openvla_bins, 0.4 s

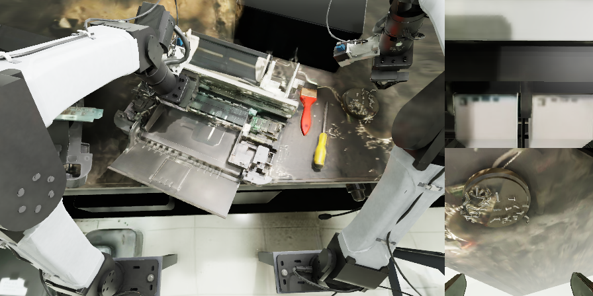R 400 -195 545, 40 28 87, 21 -96 20, 92. L -123 -138 584, 11 11 99, 92 36 -14, 76. Camera 553, 2 -40 -92

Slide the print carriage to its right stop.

128 128 128 128 128 128 255 128 128 128 128 128 128 196
